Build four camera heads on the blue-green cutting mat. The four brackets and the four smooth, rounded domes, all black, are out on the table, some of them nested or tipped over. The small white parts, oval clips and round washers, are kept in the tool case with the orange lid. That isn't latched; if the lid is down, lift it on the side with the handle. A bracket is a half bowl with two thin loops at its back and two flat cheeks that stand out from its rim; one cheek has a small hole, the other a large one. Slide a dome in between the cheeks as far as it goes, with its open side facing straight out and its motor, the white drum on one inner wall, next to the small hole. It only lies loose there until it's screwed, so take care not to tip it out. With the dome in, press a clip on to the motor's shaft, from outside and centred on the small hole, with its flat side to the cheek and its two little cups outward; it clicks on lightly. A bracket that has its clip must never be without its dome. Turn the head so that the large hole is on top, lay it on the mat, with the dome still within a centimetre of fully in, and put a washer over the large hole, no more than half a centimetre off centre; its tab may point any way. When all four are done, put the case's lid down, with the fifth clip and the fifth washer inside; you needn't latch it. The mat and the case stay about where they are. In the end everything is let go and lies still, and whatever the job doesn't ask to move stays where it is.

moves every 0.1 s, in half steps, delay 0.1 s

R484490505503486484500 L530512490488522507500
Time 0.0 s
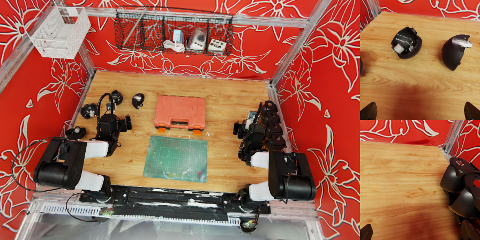C558 R588704373526538589597485478096 L424706380490544589599498512096

R466480508506472468500 L559524479477544515500
R438482505507456452494 L599510474471568522487
R414488501509442441494 L629486479473584524487
R402492498508436435487 L649466486477596523473
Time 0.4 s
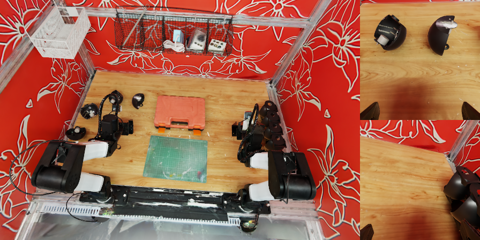C558 R583704373519535592596472491092 L432709377504553584600504493087

R400492496510432433490 L653466481477600523479
R398486498512430433486 L651484471474600528473
R398488496512430433491 L648496464470602528483
R397492494510430433486 L646512460468602530475
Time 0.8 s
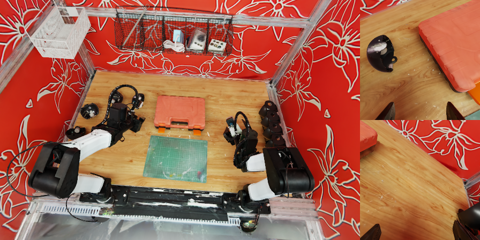C558 R568706372497532595581445521075 L455701377535562571584512448052

R397498492510430433491 L642518456468600530484
R401500492508432435492 L638520456468598528491
R403498493509434439500 L632522457467596526500
R412492497509440445500 L618522461471586522500
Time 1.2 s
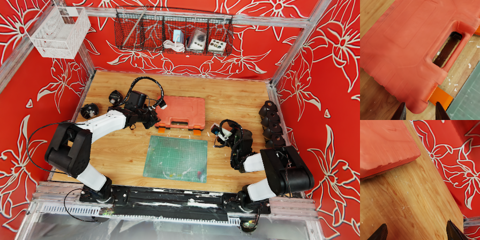C558 R553706371475534591549424542062 L478702376552576539549512413032

R418486499509446451500 L606522462473578520500
R430484498508454460500 L588520463475566515500
R440486499506462468500 L576516468479556513500
R456490498505470476500 L556512471482542509500
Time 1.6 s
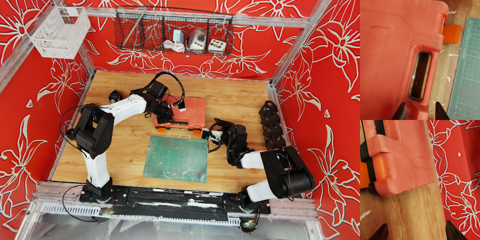C558 R542705371461538584519414548061 L495705376554583513514506401032

R464490500505478482500 L545510473484532507500
R474488499503484490500 L529506476486522505500
R478486501504488494500 L519504479488516503500
R484486503504492498500 L511502479490512501500
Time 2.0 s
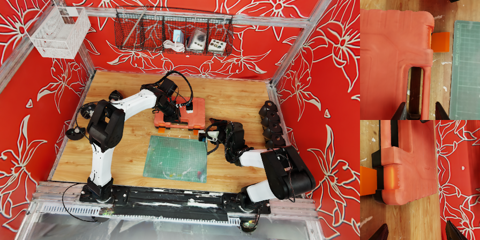C558 R537705370456542580506413549061 L502706376551586502500503400032

R486484503504494500500 L509500479492510500500
R488482503504494502500 L509500483492508498500
R488482503504494502500 L511500485492506498500
R490482503504496502500 L511498487494506498500
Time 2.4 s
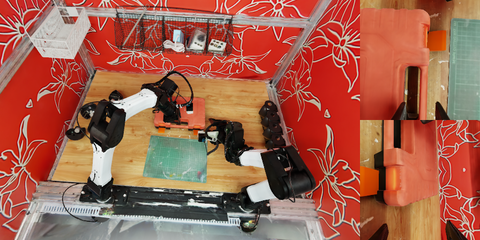C558 R537705370456542579505413549061 L502707375550586500498501400032

R492488502 L509500487494506498500
R496496500 L505500490
L502500496
hold
